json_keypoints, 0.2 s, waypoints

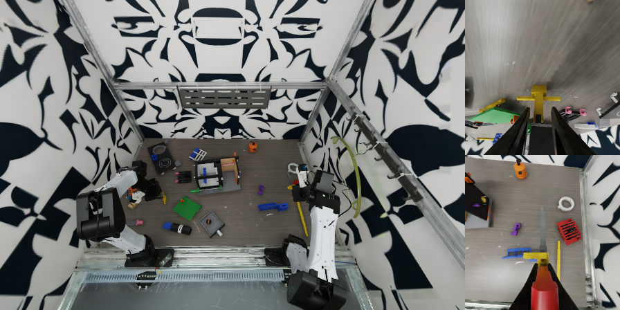R 236 -348 205, 61 3 -79, 8 -100 3, 15. L 281 319 59, 12 -23 -97, 92 39 2, 36. Camera -129 -46 891, 63 -2 -77, -1 -100 1
{"right": {"points": [162.4, -352.1, 299.9, 234.8, -331.1, 204.9, 237.6, -365.6, 205.8]}, "left": {"points": [267.0, 346.6, 175.0, 307.2, 330.0, 59.8, 255.8, 308.2, 58.5]}}

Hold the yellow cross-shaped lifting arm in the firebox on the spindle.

{"right": {"points": [162.6, -352.3, 300.1, 235.6, -338.6, 205.3, 237.2, -358.6, 205.8]}, "left": {"points": [265.9, 344.2, 171.2, 305.7, 326.7, 55.9, 253.7, 304.9, 55.0]}}
